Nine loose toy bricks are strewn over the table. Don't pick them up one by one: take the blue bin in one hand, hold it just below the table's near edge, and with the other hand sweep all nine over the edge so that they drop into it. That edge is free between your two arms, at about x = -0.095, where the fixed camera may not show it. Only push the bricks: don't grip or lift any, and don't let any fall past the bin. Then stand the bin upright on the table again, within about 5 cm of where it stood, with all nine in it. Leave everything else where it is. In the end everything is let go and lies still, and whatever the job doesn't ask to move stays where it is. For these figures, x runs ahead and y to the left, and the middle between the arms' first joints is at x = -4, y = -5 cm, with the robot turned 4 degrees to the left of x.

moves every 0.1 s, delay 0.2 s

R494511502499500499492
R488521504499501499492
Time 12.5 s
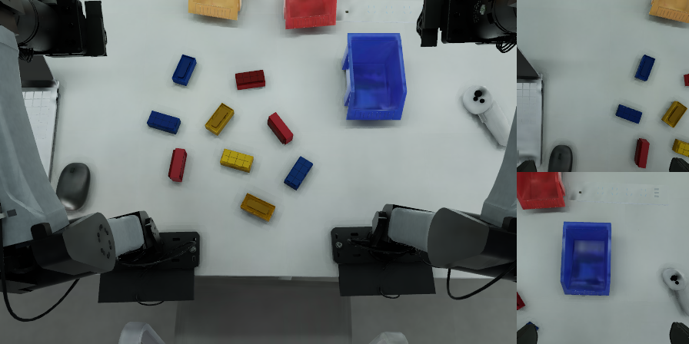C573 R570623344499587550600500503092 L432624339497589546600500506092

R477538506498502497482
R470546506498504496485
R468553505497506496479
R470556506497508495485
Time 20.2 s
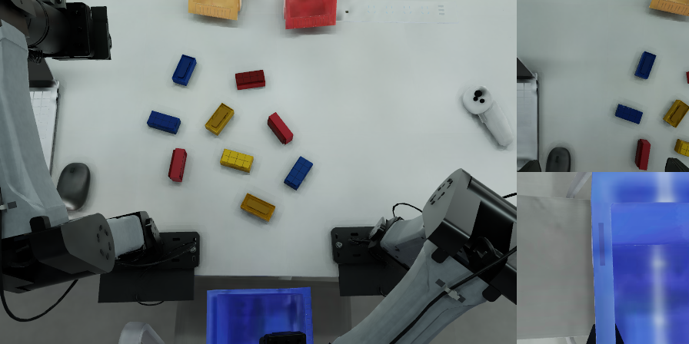C573 R501686223461591511500489599007 L434632341499591542600500503079

R501560509509501499493 L522558506494505501485
R500546510508501500493 L522559506494504501479
R500533512507501501493 L522561507494504500485
R499519514506500502493 L521564507492504500479
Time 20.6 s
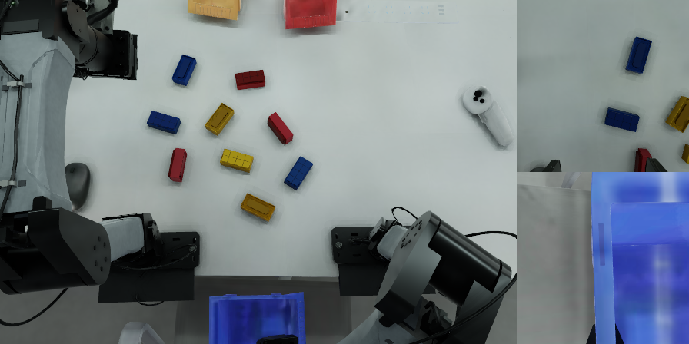C573 R502707224464592517500482598007 L442653345502593537600501494051

R497513516506500502493 L521564506491504500486
R497511518506500502493 L517550505493503500487
R496510520506500502493 L513538503495502500493
R496506517506500502493 L507519502
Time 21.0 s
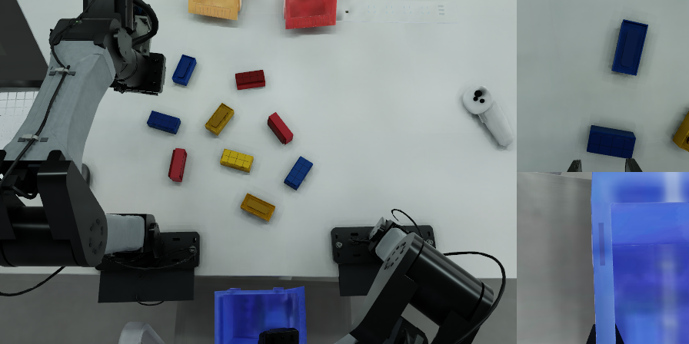C573 R503713227464591519500479598007 L449672348504595530599500488030

R496502512505500502493 L503508501
R494499506504500502493
R494498505503500502493
R494498505503500502493
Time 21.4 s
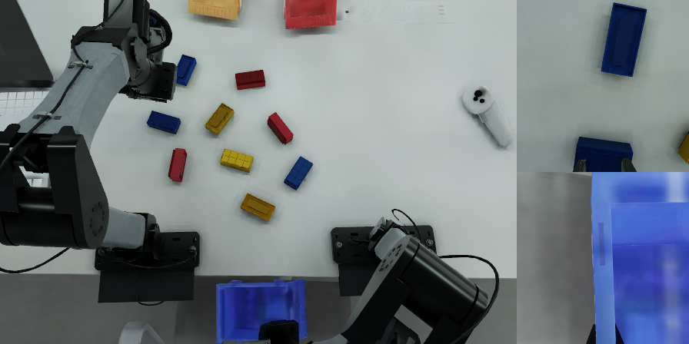C573 R503715230464591522500477597007 L451679348504596527599499486025

R494497505503500502493
R494498505503500503493
R494497504503500503493
R494498505503500502493
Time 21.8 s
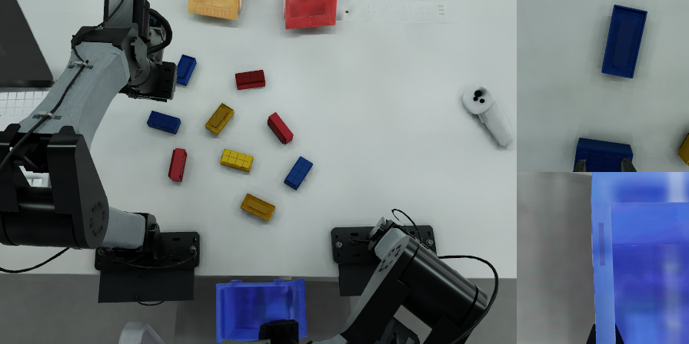C573 R503715230464591522499476597007 L451679348504596527599499487025

R494498504503500502493
R494498504503500502493
R494498504502500502493
R494497504502500503493
R494497504502500503493
R494497504502500502493
R495497504503500502493
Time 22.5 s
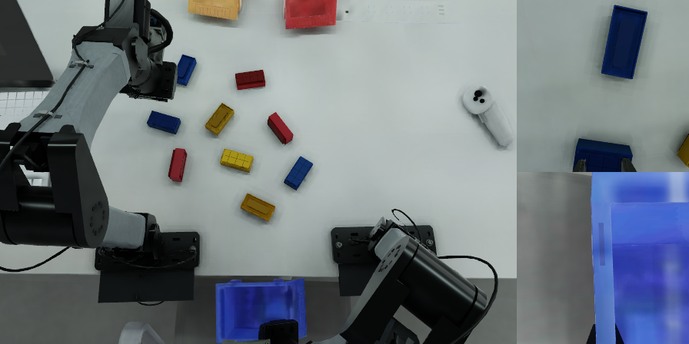C573 R503715231464591522499476597007 L451679348504596527599499487025

R494497504503501502493
R494497504502501503493
R494497503502500503493
R495497504503500502493
R494497504502500502493
R494497504502501503493
R494497504502501502493
R495497504502501502493
R494497504502500503493
R494497506502501503493 L500519503499500501500
R493497508503501503493 L500538506498499501500
R493496508503501503493 L500547502496499501500
R493496507502501503493 L500544499496499500500
R493496506502500503493 L500525500
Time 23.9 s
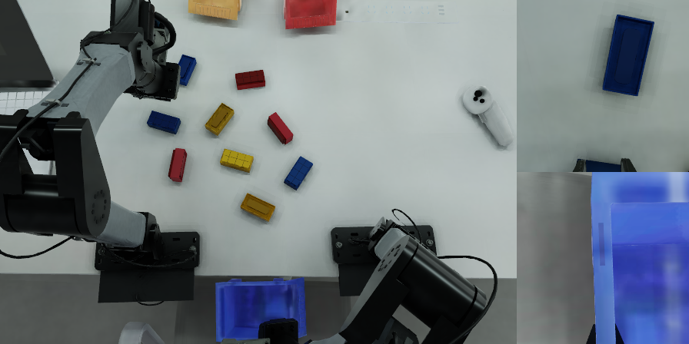C573 R503715231464591522500476597007 L451689351504596527599500487025

R493496505502500503493 L499513499500499500500
R494495504502500503493 L497501493501496500500
R494495503502500503493 L494495487501492500500
R494495503502500503493 L491494475499482500500
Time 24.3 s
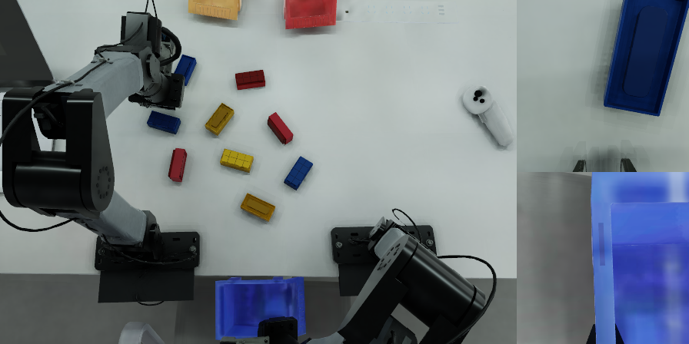C573 R503716232465591523500476597007 L451696351503596527599500488025

R494495503502500503493 L488492469498474500500
R494495504502500503493 L489494466495465500500
R494495503502500503493 L490495467494460499500
R494495503502500503493 L499496463492459496500
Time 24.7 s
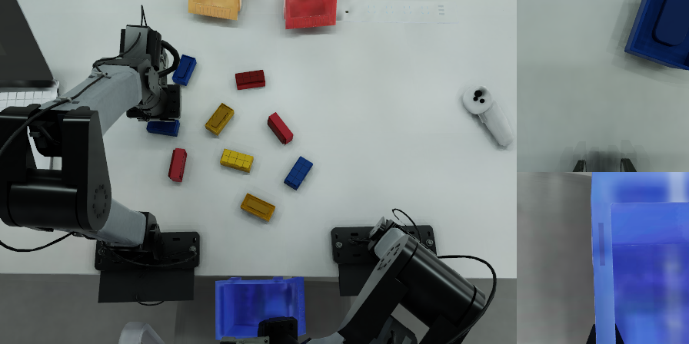C573 R503716232465591523500476597007 L449696341498598521600500508025

R494495503502500503493 L506496457491460493500
R494495503502500503493 L514496453490462492500
R494495503502500503493 L518496451490463491500
R494496503502500503493 L525497452490469490500
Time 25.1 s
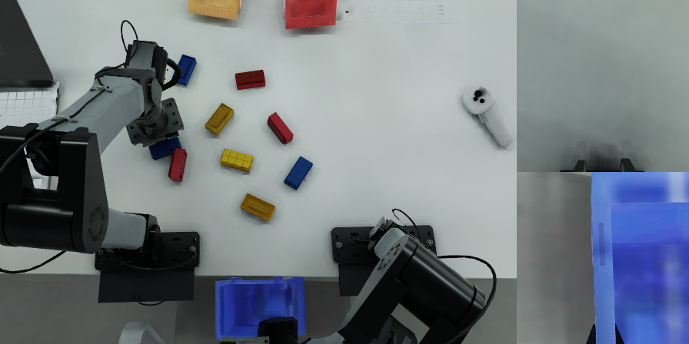C573 R503716232465591523500476597007 L450696326495600506590502544025

R494496503502500503493 L529497453490475490500
R495496503 L533497454490480490500
R495496503 L535497455490483490500
R495496503 L536497457492487490500
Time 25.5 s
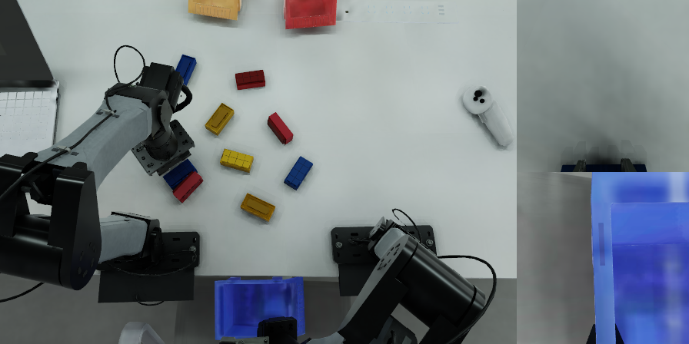C573 R502715232464590523500476597007 L458696311502600494577502563025

R495496503 L537498459493489491500
R495496503 L539497462496493493500
R495496503 L541496464498495495500
R495496502 L543494464499500497500
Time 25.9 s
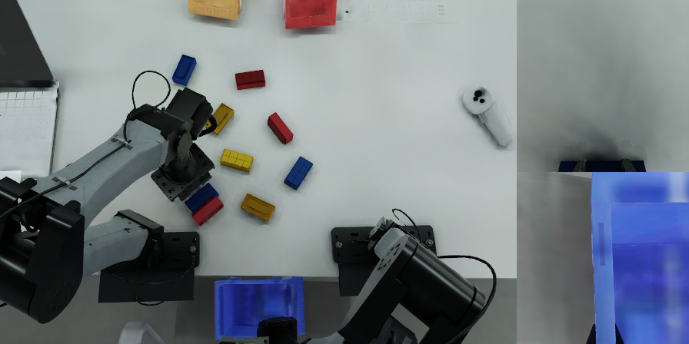C573 R502715232464590523500476597007 L471696298510599488575501566025

R496497502 L543493463499504497500
R496497502 L540493459499511498500
R497497502 L539493458499517497500
R497497501 L537492457500530497500
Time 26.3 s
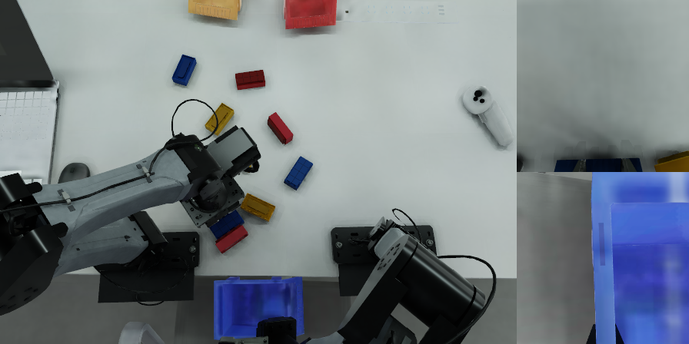C573 R501715232463590523500476597007 L484696285509599487584499554025

R497497501 L533492457500541497500
R497497501 L526493459499543498500
R497497501 L521494463499543498500
R497497501 L515493464498532498500
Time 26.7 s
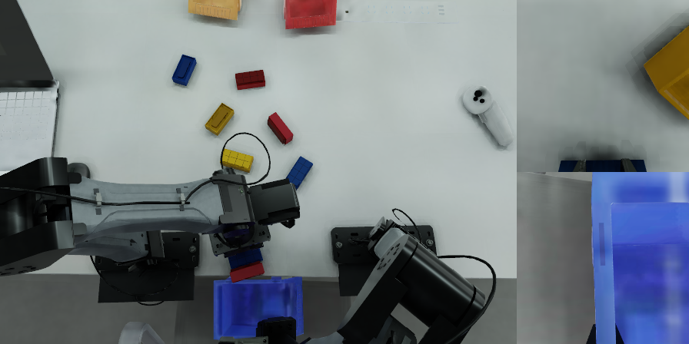C573 R501715232463590523501476597007 L493696272503599485597500523025

R497497501 L512491464497522498500
R498497501 L506487465496514497500
R498498501 L502484466496509496500
R499498501 L499478486497505499500
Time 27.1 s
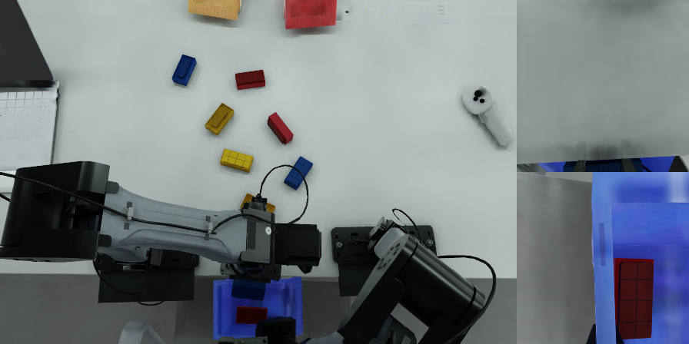C573 R501715232463590523501475597007 L497696260497599484599501488025

R499498501 L499472505498501500500
R499498501 L507467528501498497500
R499498501 L512466544503498494500
R499498501 L513473563506498493500
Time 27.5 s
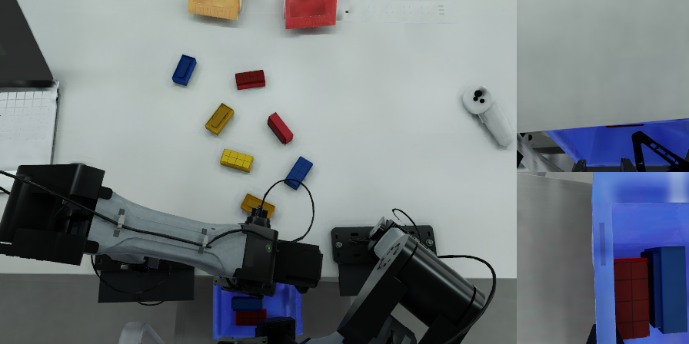C573 R501715232462590523501475597007 L493690258491598483598506483025

L512480578509500493500
L509485587512501494500
L508487590513503495500
L505490591513503498500
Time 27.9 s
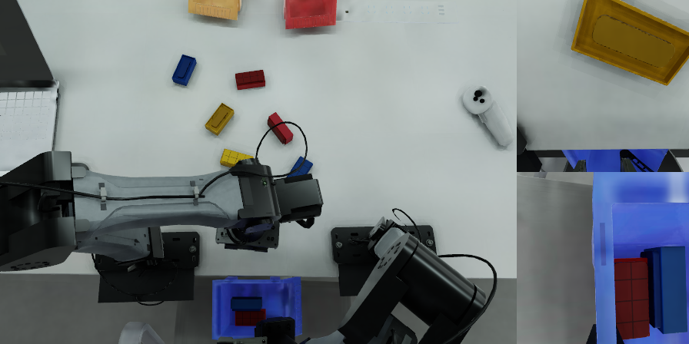C573 R501714232462589523501475597007 L495685277496599487600503494025

L504490591513503499500
L504489592514503498500
L504488593514503499500
L503488593513502500504
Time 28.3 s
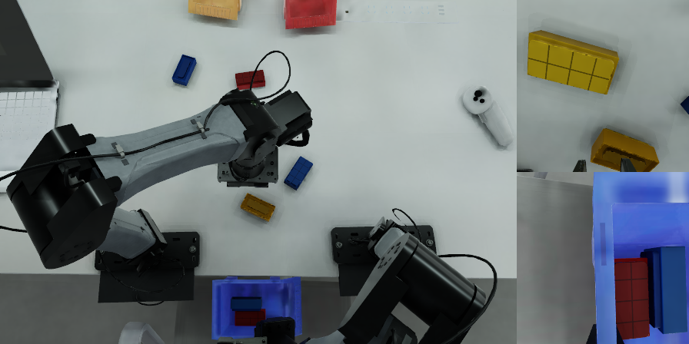C573 R501714232462589523501475597007 L495684310498600499600502501025

L502489593513501500500
L501489593513499500500
L500488592513499500500
L500488590513498500500
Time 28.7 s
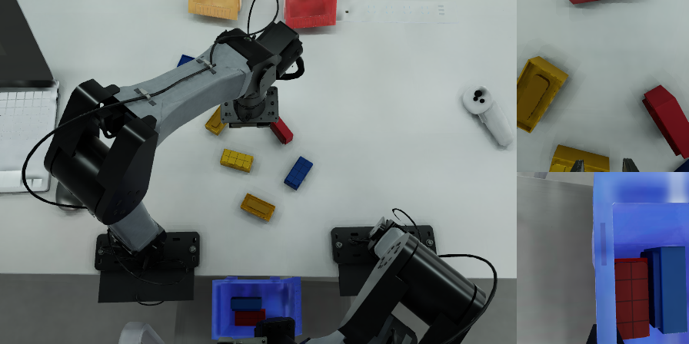C573 R501714232462589523501475597007 L495683340499599511600501505028

L500488588513498500500
L499489572511498501500
L498490556508499501500
L498491533505500501500
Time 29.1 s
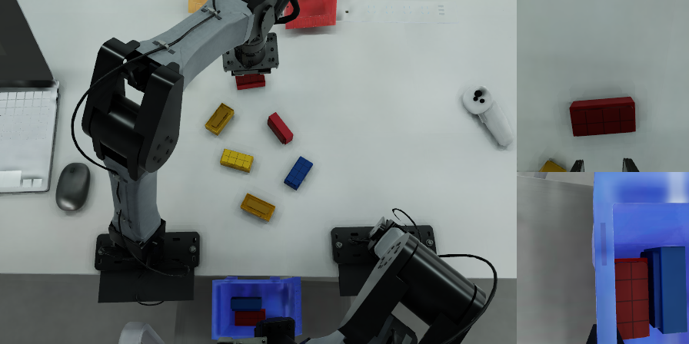C573 R501714232462589523501475597007 L495682364498598521600500509028

L497492518504500501500
L496493509
L496493508
L497493507
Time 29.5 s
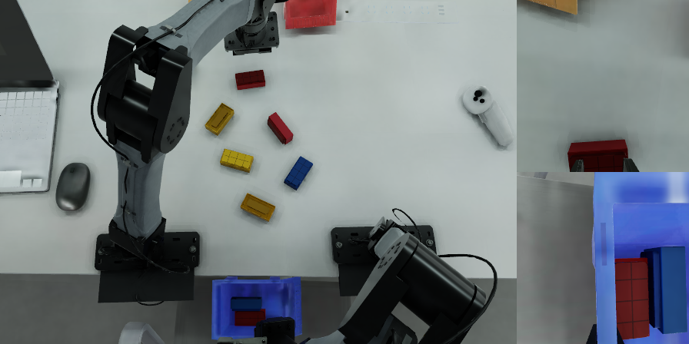C573 R501714232462589523501475597007 L495681374498597526599500510028

L497493507
L497494507
L497494507
L498494507
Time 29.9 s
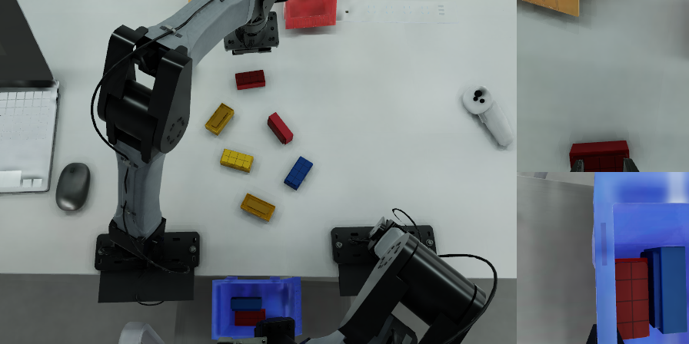C573 R501714232462589523501475597007 L495681374497597526599500510028

L498494506
L498494506
L498494506
L498494506
L498494506
L498494506
L498494506
L498496505
L498498502
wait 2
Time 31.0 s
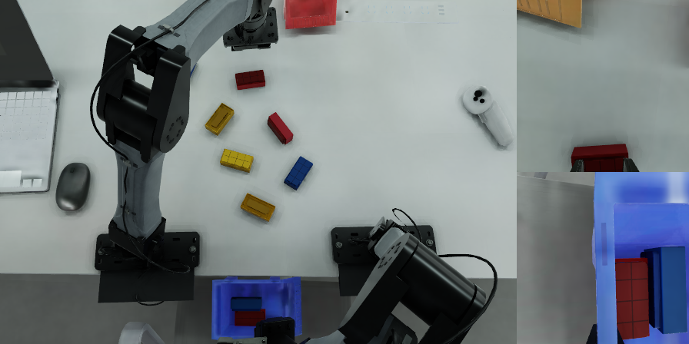C573 R501714232462589523501475597007 L495679375497596528599500510028

hold
L497523504498505501500
L494547508497509503500
L494557507497508503500
L493559498494506504500
L498534493496502501500
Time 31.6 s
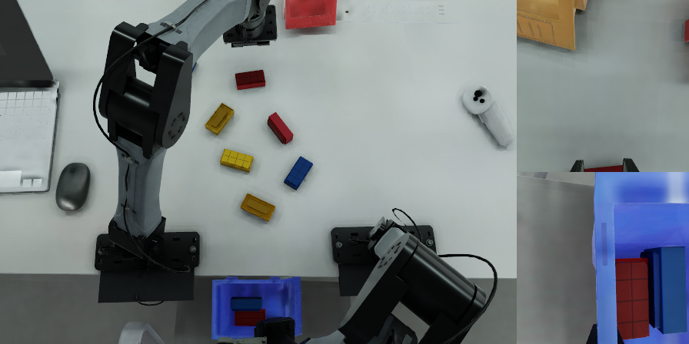C573 R501714232462589523501475597007 L494685380498595531600499507028

L501513492499498498500
L503496487500496496500
L503487482500495495500
L505486473502495495500
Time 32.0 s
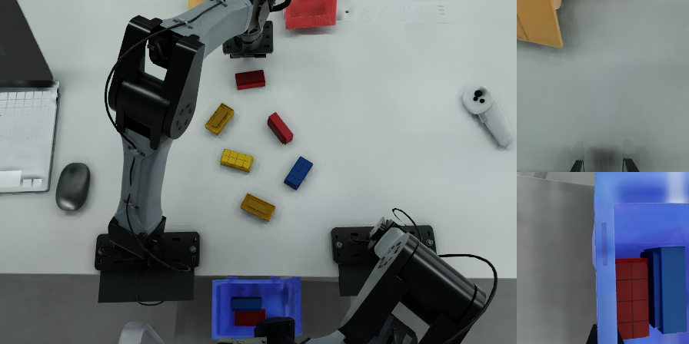C573 R501714232462589523501475597007 L493696380497596529600502505028

L506486467504495495500
L507491454503495496500
L504496445501495497500
L501497439500495498500
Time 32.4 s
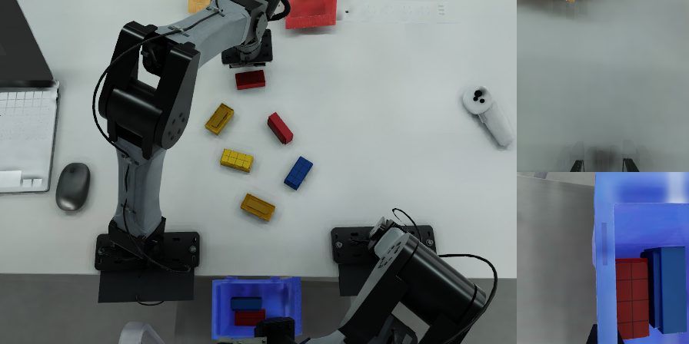C573 R501714232462589523501475597007 L493694374498595530600499508028

L500497438500496498500
L502498436497497497500
L502500434494497497500
L502500434489497497500
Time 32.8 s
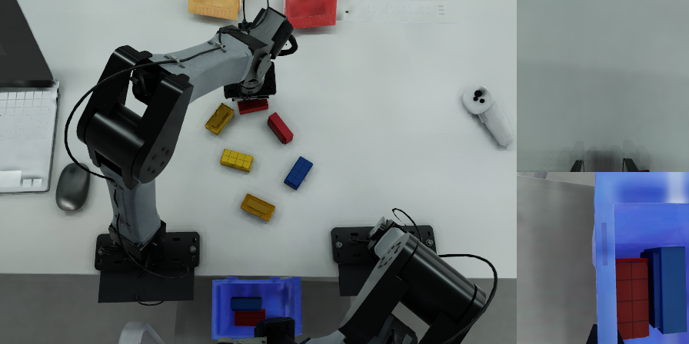C573 R501714232462589523501475597007 L495695352498596528600500509028

L501500433485497497500
L502500435484498496500
L503499436483498495500
L503499435482498495500
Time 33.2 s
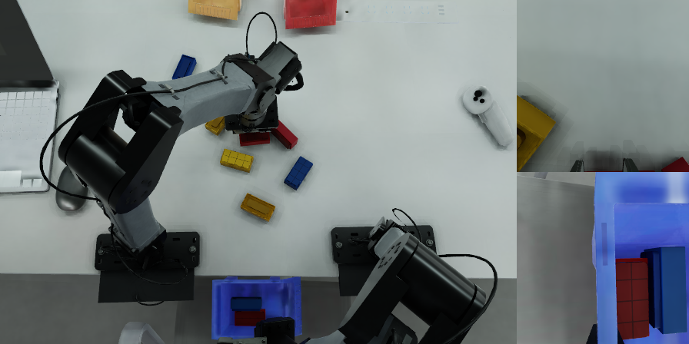C573 R501714232462589523501475597007 L496696333497599515600502509028

L503500434482499496500
L503500434482499496500
L502500434481499496500
L501500436483495496500
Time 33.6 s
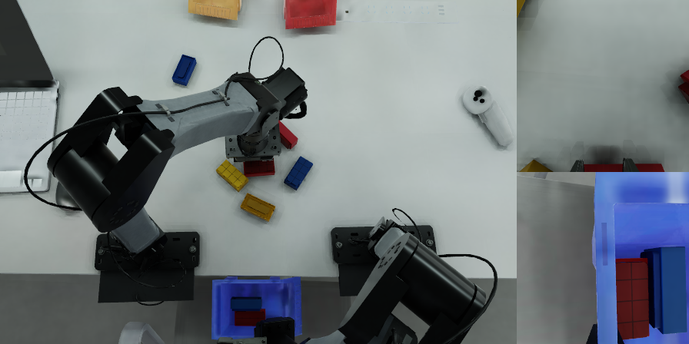C573 R501714232462589523501475597007 L497696315498600498600502507028

L501500436485491496500
L500500437490480496500
L499501439493470496500
L503500441495470498500
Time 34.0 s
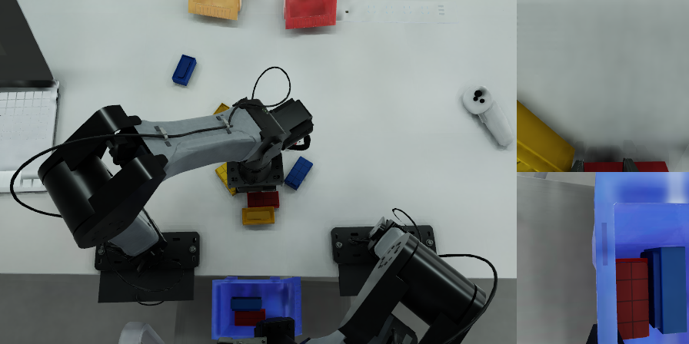C573 R501714232462589523501475597007 L498696297501599486600500510028

L506500443496473500500
L511500442496486501500
L513500442496496502500
L509501443496514502500
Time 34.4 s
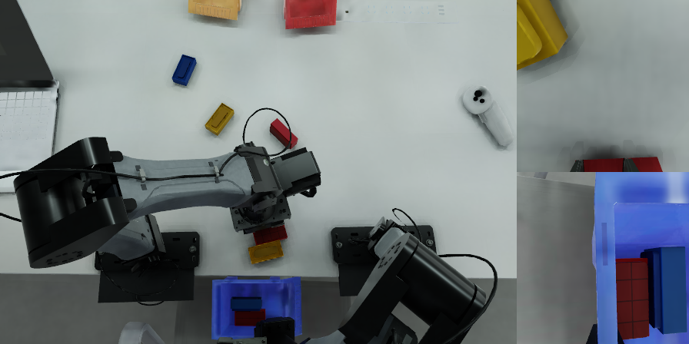C573 R501714232462589523501475597007 L503696279507599486596497527028

L508500444496528501500
L505497447496531500500
L504493449495530498500
L500487471496516500500
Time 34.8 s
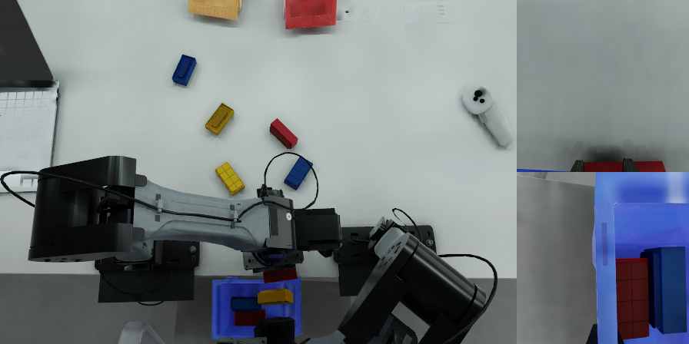C573 R501714232462589523501475597007 L507696264502599485600499508028

L498481490497504502500
L501474515500501501500
L506467531502502498500
L512472553505507494500
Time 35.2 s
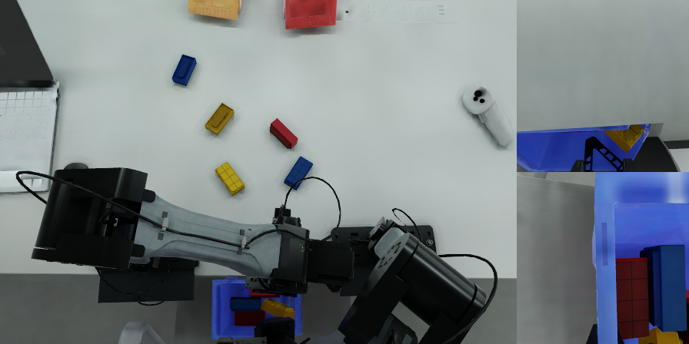C573 R501714232462589523501475597007 L507691257495598483600503491028

L516479568509513491500
L515487579512517492500
L513490582514519494500
L511494583514520496500
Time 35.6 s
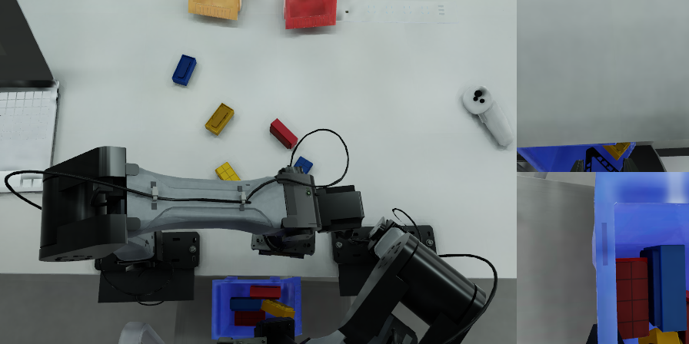C573 R501714232462589523501475597007 L511683278501600490599498489028

L510496583515521497500
L511495584515521497500
L513494584515521497500
L513494582514520498500
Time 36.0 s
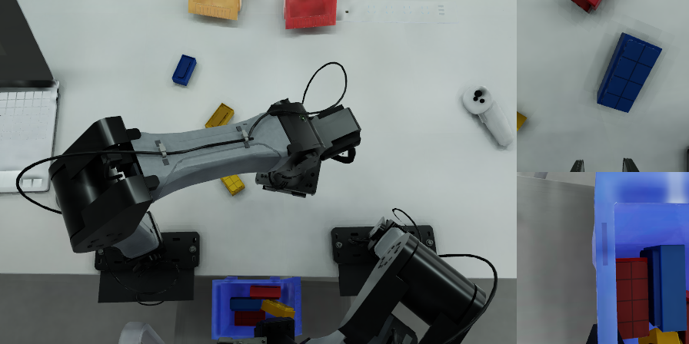C573 R501714232462589523501475597007 L514682307505600504597497476028

L512495579514520498500
L510496562511517499500
L507496546509515500500
L505498524505511500500
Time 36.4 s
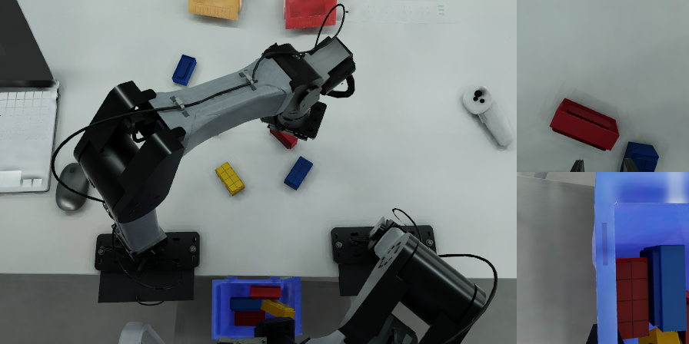C573 R501714232462589523501475597007 L517680335509598518593498462028

L504498510503507500500
L503499502501504500500
L503499501
L503500501
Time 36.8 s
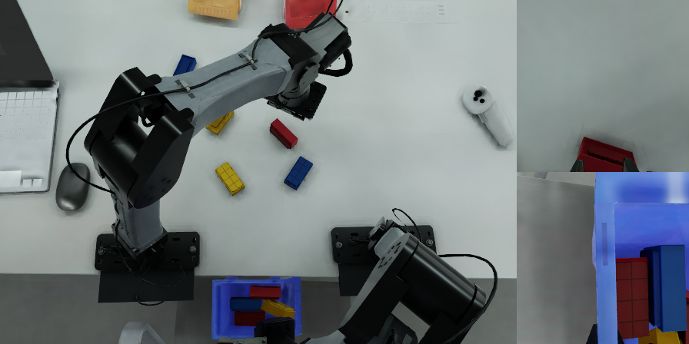C573 R501714232462589523501475597007 L518680341510597521589500455028

L503500500
L503500500
L503500500
L503500500
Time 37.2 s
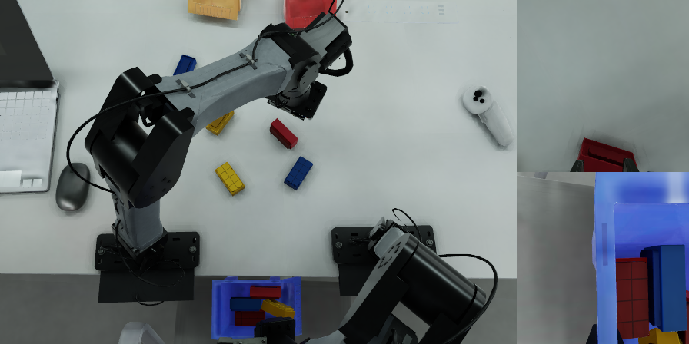C573 R501714232462589523501475597007 L518680341510597521589500454028

L503500500
L503500500
L503500500
L503500500
L502499500
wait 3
L498523501500501501496
L495545503500501503500
L489557499497500505500
L484559495495499506500
L487535494497498503500
L489517492498498502500
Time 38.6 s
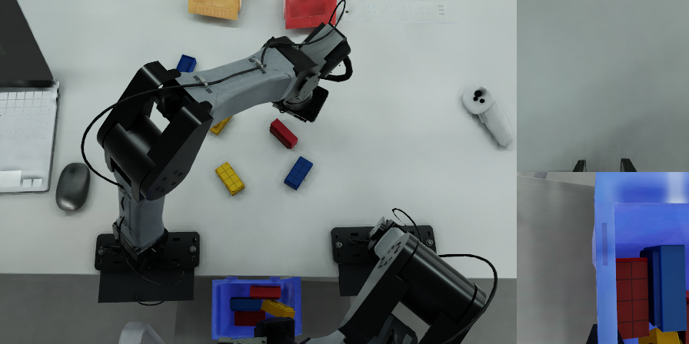C573 R501714232462589523501475597007 L520692344513596524588500453025

L488503486497496501500
L486496481496495500500
L480497469493492501500
L476496461491490502500
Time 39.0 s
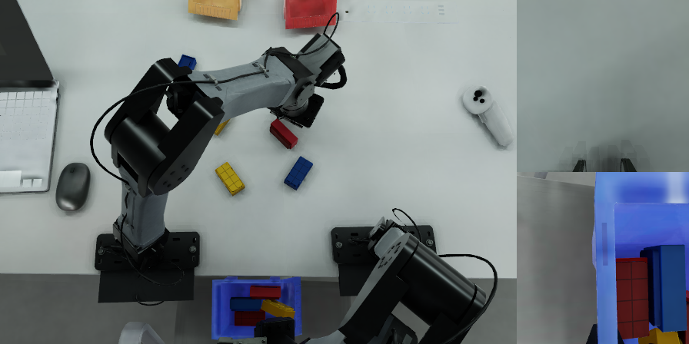C573 R501714232462589523501475597007 L518696343511597522589500454025

L474497452488486502500
L472498447486484503500
L472498443485484503500
L474498442485484503500
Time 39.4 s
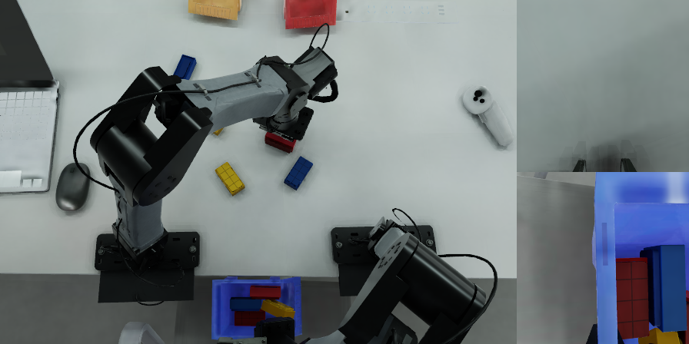C573 R501714232462589523501475597007 L511696331503599512593501463025

L476498441484485503500
L476499440483485503500
L478499441484486503500
L480499440484487502500
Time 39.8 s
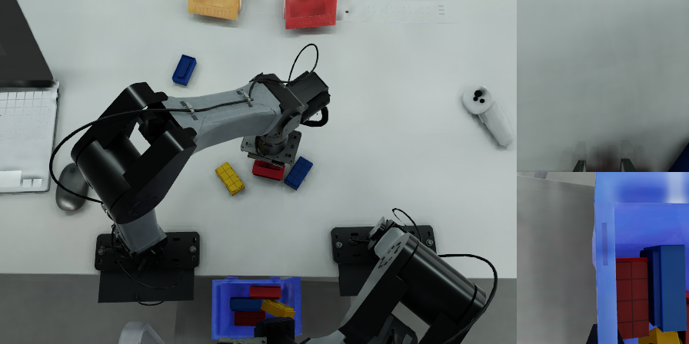C573 R501714232462589523501475597007 L504696314498600498597502475025

L483500441487488501500
L484500442490488500500
L484501442494489500500
L483501442496489500500
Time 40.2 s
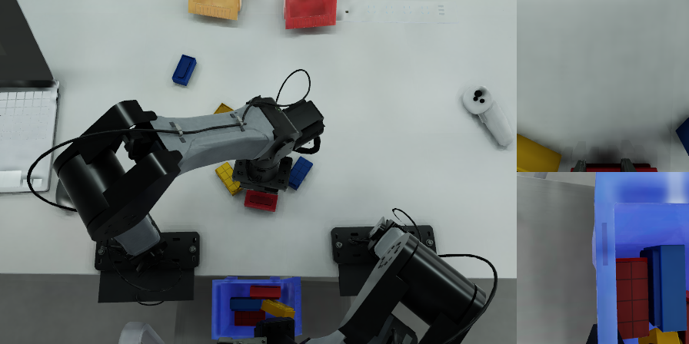C573 R501714232462589523501475597007 L501696299497599486598501482025

L482502442497490501500
L480502443497490502500
L480502445497490502500
L480502447497491502500
